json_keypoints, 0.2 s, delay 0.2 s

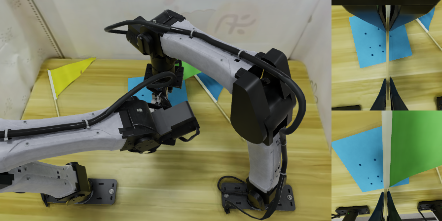R 274 18 115, 1 -2 -100, -10 -99 2, 5. L 164 29 113, 47 -6 -88, -10 -99 1, 5. Camera -78 -5 715, 44 3 -90, 3 -100 -1
{"right": {"points": [273.4, 20.7, 235.3, 275.6, 30.6, 115.0, 273.1, 6.0, 115.5]}, "left": {"points": [107.7, 36.0, 218.2, 163.0, 16.8, 112.7, 165.4, 41.5, 112.4]}}

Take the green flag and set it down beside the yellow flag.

{"right": {"points": [272.3, 19.1, 238.7, 275.7, 44.1, 118.6, 270.1, -6.8, 118.8]}, "left": {"points": [106.8, 37.7, 213.7, 160.7, 22.7, 107.1, 162.7, 42.6, 107.2]}}
